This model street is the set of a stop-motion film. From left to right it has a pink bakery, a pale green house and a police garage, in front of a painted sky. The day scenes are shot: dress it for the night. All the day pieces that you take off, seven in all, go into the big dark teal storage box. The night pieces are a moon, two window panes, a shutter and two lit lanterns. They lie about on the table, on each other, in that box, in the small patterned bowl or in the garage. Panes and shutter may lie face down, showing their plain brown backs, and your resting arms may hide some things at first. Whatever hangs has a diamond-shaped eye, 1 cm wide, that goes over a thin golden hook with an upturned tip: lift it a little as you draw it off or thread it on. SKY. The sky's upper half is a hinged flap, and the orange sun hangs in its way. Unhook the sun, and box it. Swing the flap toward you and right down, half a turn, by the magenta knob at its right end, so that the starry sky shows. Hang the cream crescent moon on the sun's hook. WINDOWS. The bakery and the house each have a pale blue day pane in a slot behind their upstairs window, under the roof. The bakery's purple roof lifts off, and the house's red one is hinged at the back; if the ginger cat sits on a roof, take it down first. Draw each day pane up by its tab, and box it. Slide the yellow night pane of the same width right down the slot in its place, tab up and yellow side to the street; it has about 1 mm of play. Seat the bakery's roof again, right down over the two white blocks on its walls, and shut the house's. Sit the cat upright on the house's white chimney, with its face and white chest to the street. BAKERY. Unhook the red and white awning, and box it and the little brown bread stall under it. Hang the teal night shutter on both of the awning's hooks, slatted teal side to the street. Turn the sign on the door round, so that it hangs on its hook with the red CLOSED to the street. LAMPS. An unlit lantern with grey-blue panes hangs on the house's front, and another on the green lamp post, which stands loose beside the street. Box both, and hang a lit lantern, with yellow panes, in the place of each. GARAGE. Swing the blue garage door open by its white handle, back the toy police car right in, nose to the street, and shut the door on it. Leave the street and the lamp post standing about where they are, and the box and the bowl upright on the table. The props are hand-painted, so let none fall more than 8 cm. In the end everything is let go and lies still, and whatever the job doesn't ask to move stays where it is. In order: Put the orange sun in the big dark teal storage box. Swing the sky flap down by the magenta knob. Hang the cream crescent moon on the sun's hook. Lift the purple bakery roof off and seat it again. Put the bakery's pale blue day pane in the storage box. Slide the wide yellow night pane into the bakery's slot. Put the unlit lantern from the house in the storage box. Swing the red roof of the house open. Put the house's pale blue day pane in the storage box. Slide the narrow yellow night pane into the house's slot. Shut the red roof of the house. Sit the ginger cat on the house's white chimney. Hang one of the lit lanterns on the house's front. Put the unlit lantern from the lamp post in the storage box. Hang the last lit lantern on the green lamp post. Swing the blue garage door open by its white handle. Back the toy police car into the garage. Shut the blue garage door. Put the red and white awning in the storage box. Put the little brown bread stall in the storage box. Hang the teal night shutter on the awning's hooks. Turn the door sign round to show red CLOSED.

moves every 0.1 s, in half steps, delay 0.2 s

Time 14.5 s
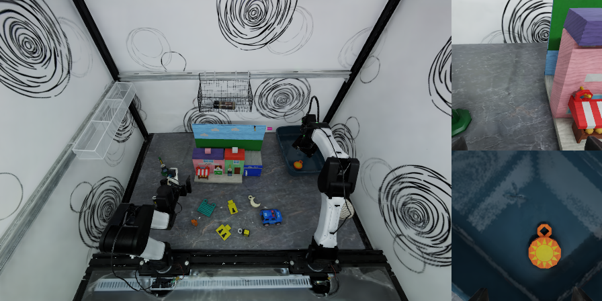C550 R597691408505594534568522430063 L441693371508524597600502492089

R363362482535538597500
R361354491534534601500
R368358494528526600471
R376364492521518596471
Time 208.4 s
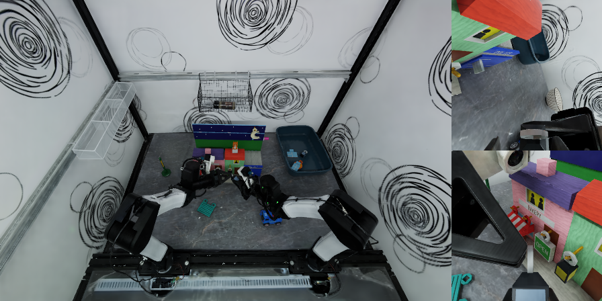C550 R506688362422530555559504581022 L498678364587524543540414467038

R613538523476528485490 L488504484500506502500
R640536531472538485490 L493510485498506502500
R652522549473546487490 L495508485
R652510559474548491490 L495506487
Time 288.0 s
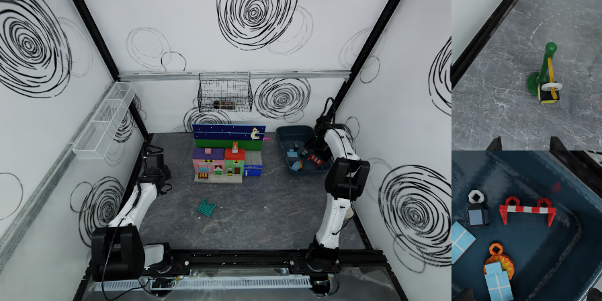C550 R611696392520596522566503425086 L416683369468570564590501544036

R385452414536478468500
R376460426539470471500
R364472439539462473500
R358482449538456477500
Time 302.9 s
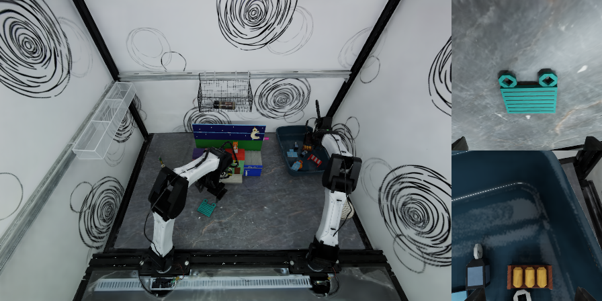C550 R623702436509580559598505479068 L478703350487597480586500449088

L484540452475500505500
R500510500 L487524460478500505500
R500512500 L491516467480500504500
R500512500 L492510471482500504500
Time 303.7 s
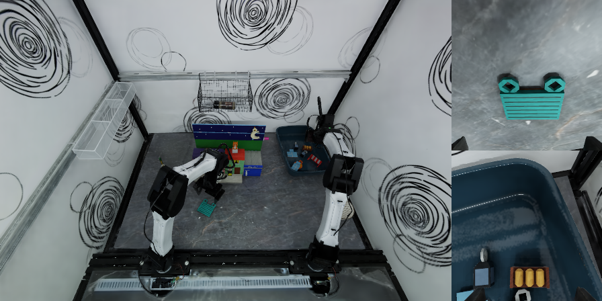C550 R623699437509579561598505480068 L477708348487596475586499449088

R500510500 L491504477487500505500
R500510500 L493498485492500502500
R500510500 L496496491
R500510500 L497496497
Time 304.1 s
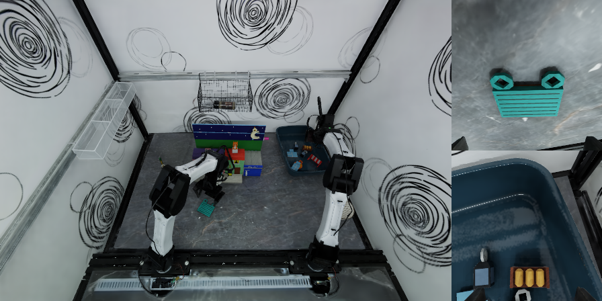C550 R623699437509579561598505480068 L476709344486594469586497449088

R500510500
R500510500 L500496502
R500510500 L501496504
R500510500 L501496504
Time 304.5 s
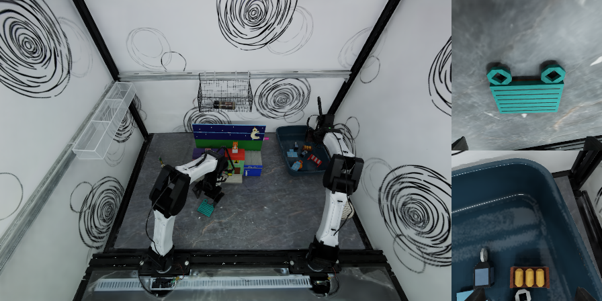C550 R623699437509579561598505480068 L476709344485594468586496449088

R500510500 L501496504
R500510500 L501496504
R500510498 L501498504
R500508498 L501498504
R500504498 L500498502
L500498502
L500498502
L500498502
L500498502
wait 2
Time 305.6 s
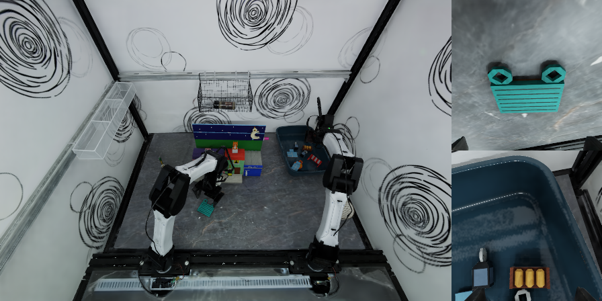C550 R623700437509579561598505480068 L476709344486594469586496449088

hold
hold
L502518502502496500500
L504538501503494497500
L501546496502494498500
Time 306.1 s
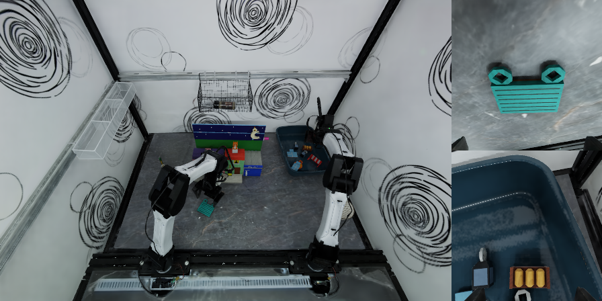C550 R623700437509579560598505480068 L476710344486594469586496449088

L501546496502492498500
L503540497502494500500
L505536497502494500500
L505534495
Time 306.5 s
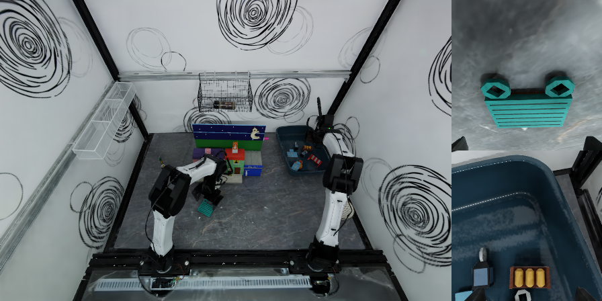C550 R623700437509579560598505480068 L475716342486594469587496450088

L504534491
L502530489
L502526489498498500500
L505518495
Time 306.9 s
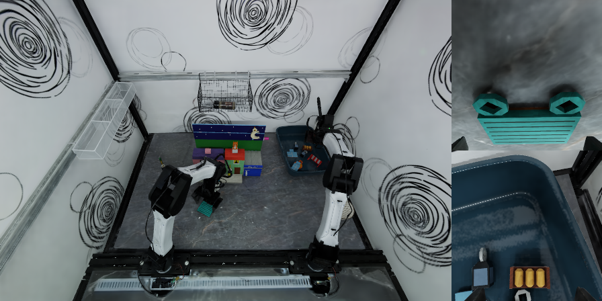C550 R623700437509579560598505480068 L474720341487594470587497451088

L505512497
L505510497
L505508495
L505508495
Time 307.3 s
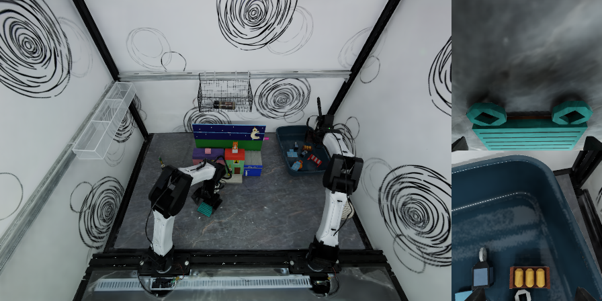C550 R623700437509579560598505480068 L474721341487595470587497451088

L505508495
L505508495
L503506495
L502506498
L502506498
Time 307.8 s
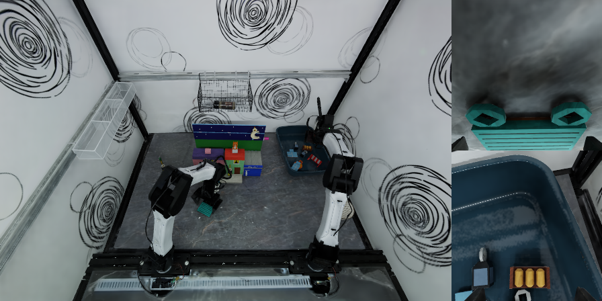C550 R623700437509579560598505480068 L474721341487595470587496452088

L500506498
hold
hold
L502498502500500500460
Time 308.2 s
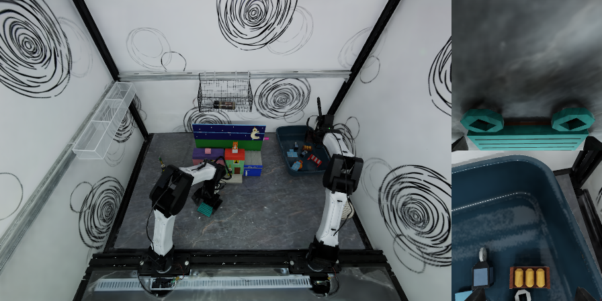C550 R623700437509579560598505480068 L474722340487594469588496452088

L502498502500500500460
L500500502500500500460
L500498502500500500460
L500498502500500500460
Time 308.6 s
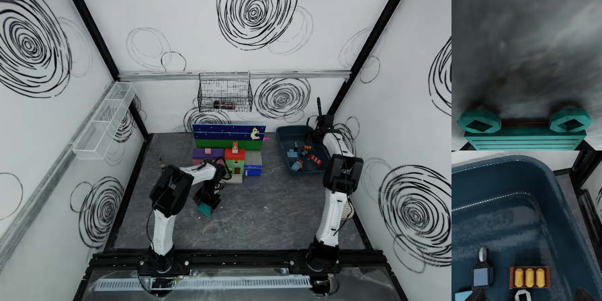C550 R623700437509579560598505480068 L474722340487594469588496452069

L500498502500500500460
hold
hold
hold
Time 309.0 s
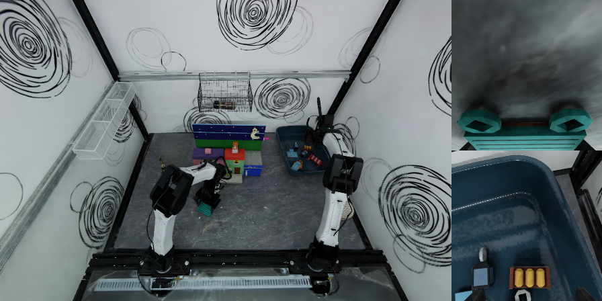C550 R623700437509579560598505480068 L474722341487594469588496452069

hold
L500466502502500500490
L502434508506500499490
L501422533529500494490
L499420553552500487490
L497416580583496478490
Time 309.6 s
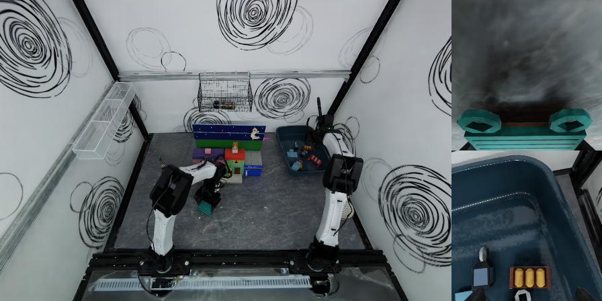C550 R623700437509579560598505480068 L475717342488595470588496452069

L496420603605494473490
L495420618618488469490
L498414631626482467490
L496416632627476464490
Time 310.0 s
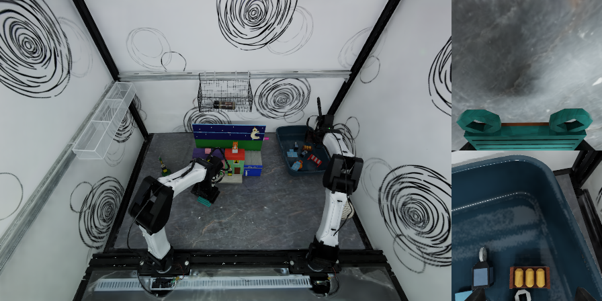C550 R623700437509579560598505480068 L474705350500600509588505453069

L493414630627472463490
L494422616619470462490
L496422605612468462490
L497436593602468462490
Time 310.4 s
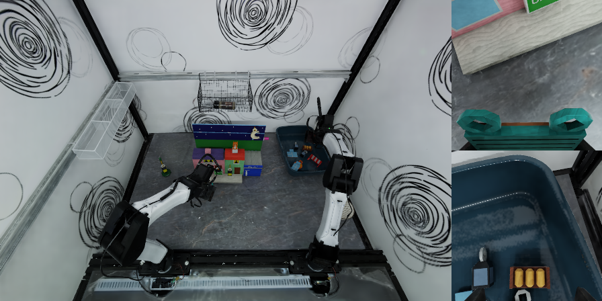C550 R623700437509579560598505480068 L472701360509583555593513465069

L495446581594468461490
L492450569586470463490
L492454559578472463490
L491454555569474467490
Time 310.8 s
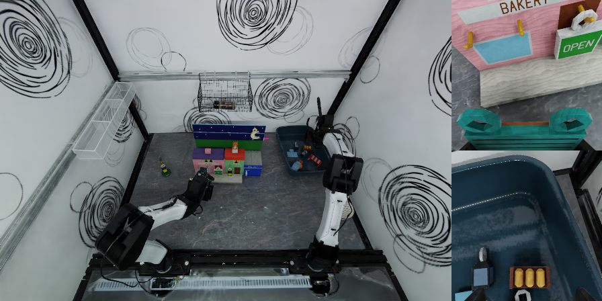C550 R623700437509579560598505480068 L469705366508560579597513481069

L487452556561478471490
L494448569550484475490
L500446576541488481490
L495446564532490485490
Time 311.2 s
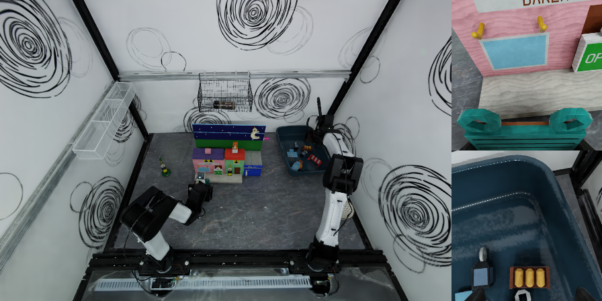C550 R623700437509579560598505480068 L468711372505546589599508490069

L496448548526494488490
L493456526521496491490
L493464516519496494490
L495464515517498494490
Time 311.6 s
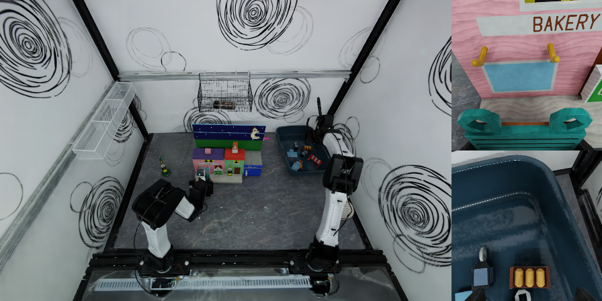C550 R623700437509579560598505480068 L467710377504542591600506493069

L495464515517498494490
L495464515517496494490
L495464515517496494490
L495464515517498494490
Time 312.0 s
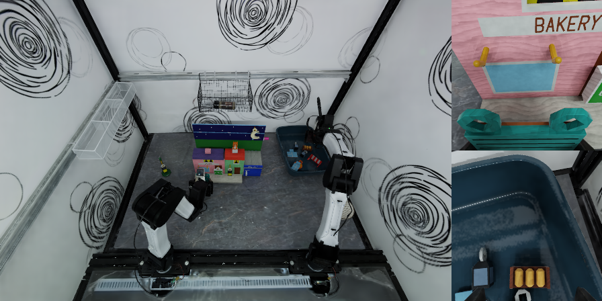C550 R623700437509579560598505480068 L467710377504542591600506493069

L495464515517498494490
L493476495515496495490
L491488475514496497490
L492476473513496495490
L492462481513496495490
L502446510517496492490
L502442528521496491490
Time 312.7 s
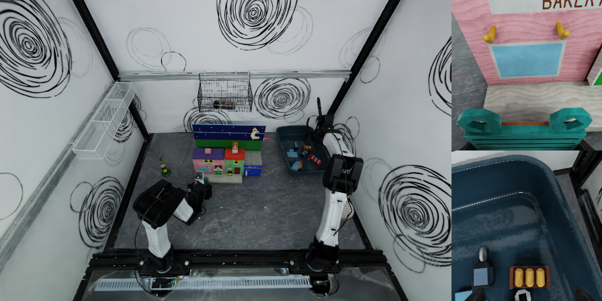C550 R623700437509579560598505480068 L466712373503543590600507493069

L501454524517496492490
L502462520515496493490
L499468513513498495490
L498472511511498496490
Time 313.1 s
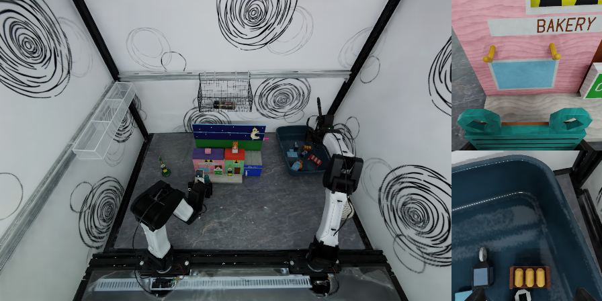C550 R623700437509579560598505480068 L467708375504540592600505494069

L498472511511498496490
L498472511511498496490
L498472509511498496490
L500474508511498496490
L499478506509498496490
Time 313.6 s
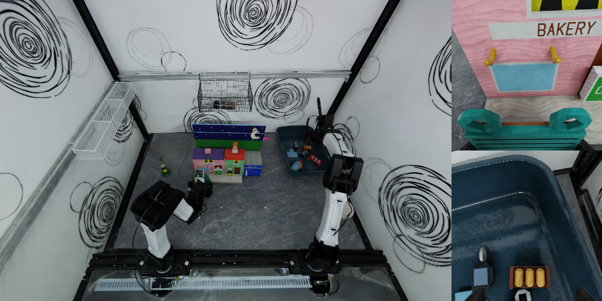C550 R623700437509579560598505480068 L467707375504538593600504494069

L499484504506498499490
L498490500
L498494500
L498496500
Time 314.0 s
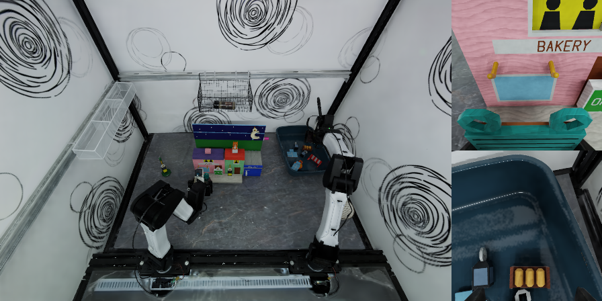C550 R623700437509579560598505480068 L467705376504535594600503495069

hold
hold
hold
L502502510
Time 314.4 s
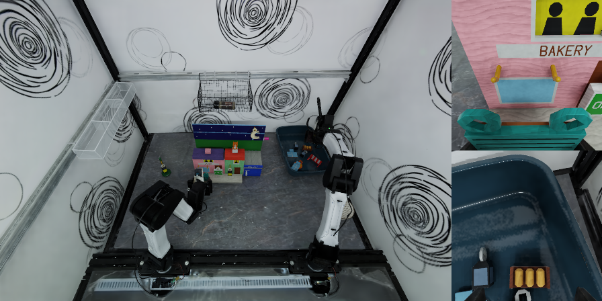C550 R623700437509579560598505480068 L466705376503534594600503495069

L503504522
L500506531
L499516533
L501530524493504504490
L504534518491504504490
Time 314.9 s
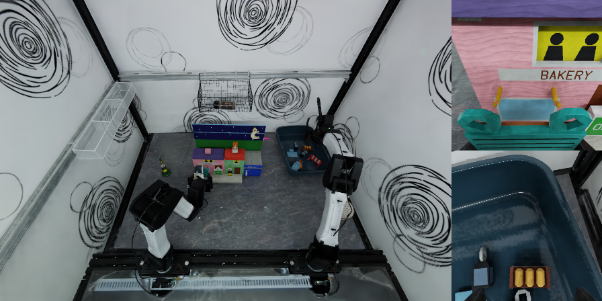C550 R623700437509579560598505480068 L466701382501530595600502498069

L506534507490506502490
L506528501492506502490
L506528501492504502490
L504528501492504502490
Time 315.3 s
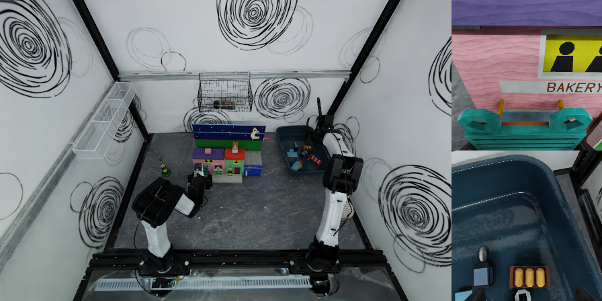C550 R623700437509579560598505480068 L466702383501531595600503497069

L504528501492504502490
L504526501492504502490
L504520499494504501490
L502512500
L501508496
L501508496
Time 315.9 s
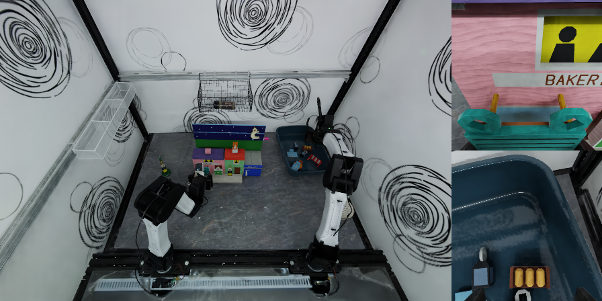C550 R623700437509579560598505480068 L466704384503533594600503496069

L499506496
L499506496
L499504496
L499502496
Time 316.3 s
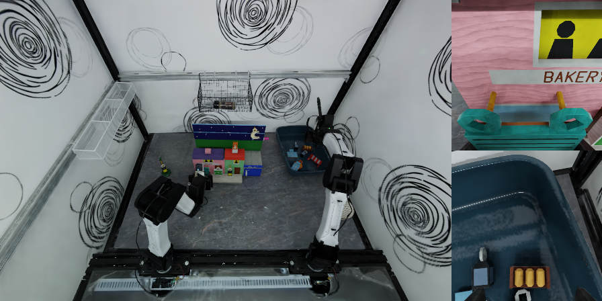C550 R623700437509579560598505480068 L467705383503534594600503496069

L499502496
L499504496
hold
hold
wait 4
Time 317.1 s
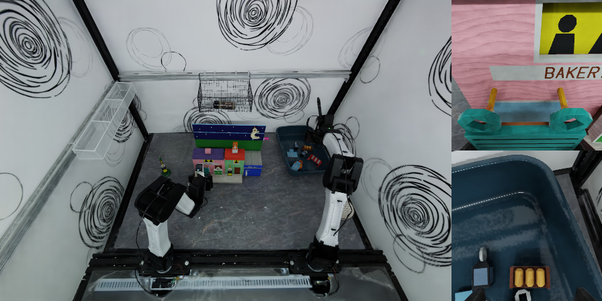C550 R623700437509579560598505480068 L466706383503535594600504495069

L501500504
L500500508
L501500512
L501498516
L499494516
L499490516
L499492513
L499492513
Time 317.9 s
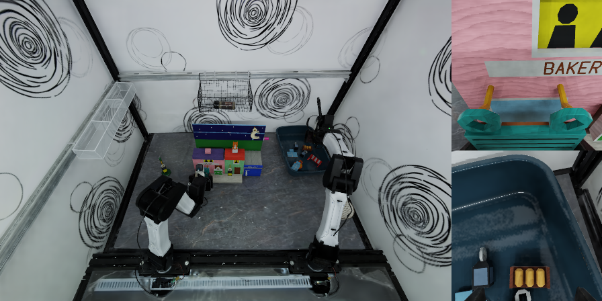C550 R623700437509579560598505480068 L467706384503535594600504495069

L499492513
L499492513
L500494508
L501496504
hold
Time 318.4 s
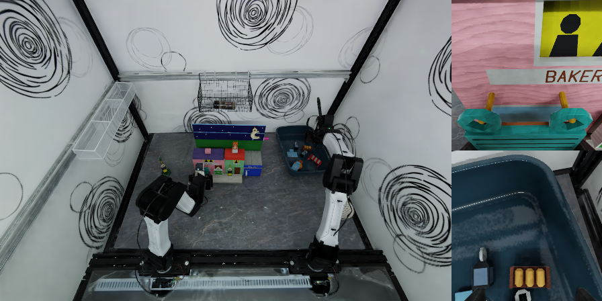C550 R623700437509579560598505480068 L466705385503534594600503495069

L501496506502500500490
L503494512505500497490
L501498514
L501502514504500499490
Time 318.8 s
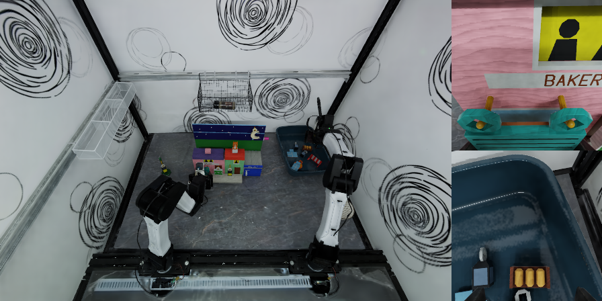C550 R623700437509579560598505480068 L467706386503534594600503495069

L500502510502500500490
L502502508
L501500506
hold
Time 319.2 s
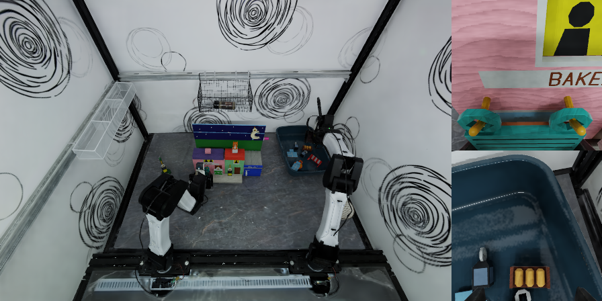C550 R623700437509579560598505480068 L467708387503535594600504495069

L500496502
L500496500
hold
L500496500
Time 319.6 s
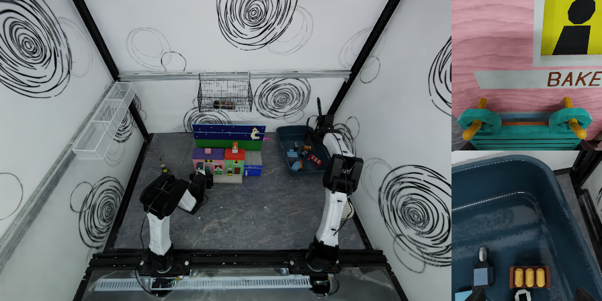C550 R623700437509579560598505480068 L467708387503535594600504495069

L500496500
hold
hold
hold
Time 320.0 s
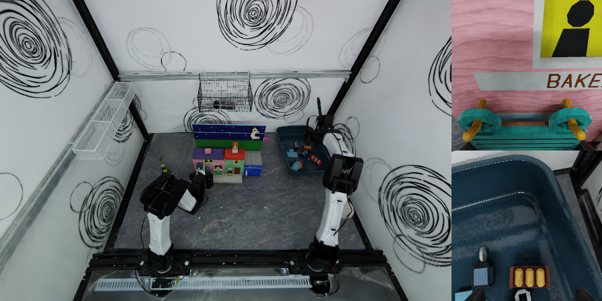C550 R623700437509579560598505480068 L467708387504534594600503495069

hold
hold
hold
L500502498498500500515
L500502498498500500515
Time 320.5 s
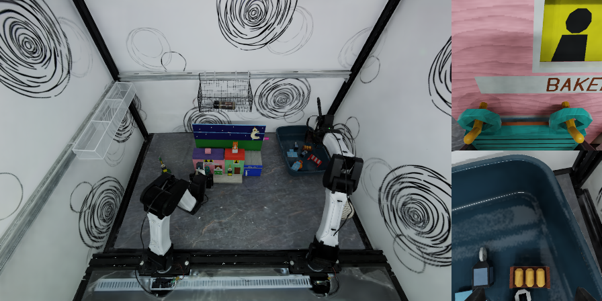C550 R623700437509579560598505480068 L467707387504533594600503495069

L500502498498500500514
hold
hold
hold
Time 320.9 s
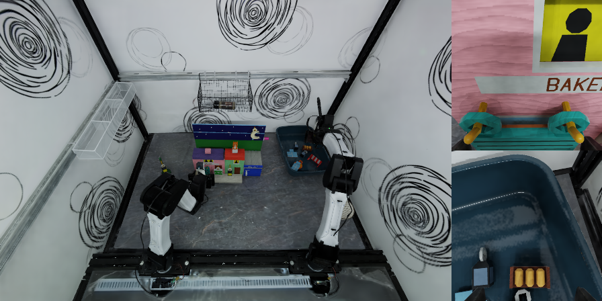C550 R623700437509579560598505480068 L467707387504533594600503495083

L494512473493498504500
L491522447485498507500
L489508429490496508500
L494478426499494506500
L524458431517500511500
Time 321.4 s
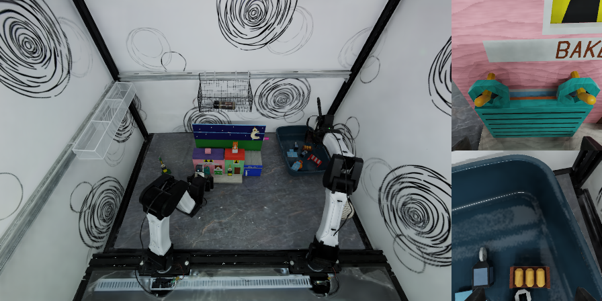C550 R623700437509579560598505480068 L465711379502540592600507495083

L546454437528506516500
L565456451517504515500
L569454467504498509500
L558444485496488499500
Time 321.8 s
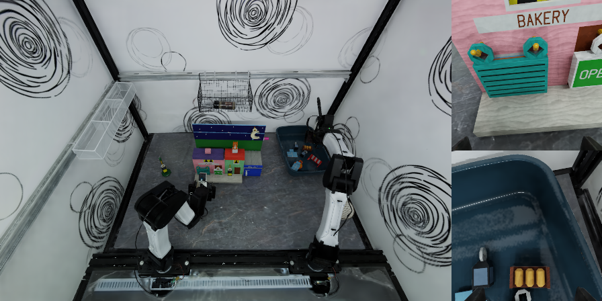C550 R623700437509579560598505480068 L473708369506535594598514489083

L548438496492484490500
L536450505491482488471
L529464510491486488471
L520488528494488491484
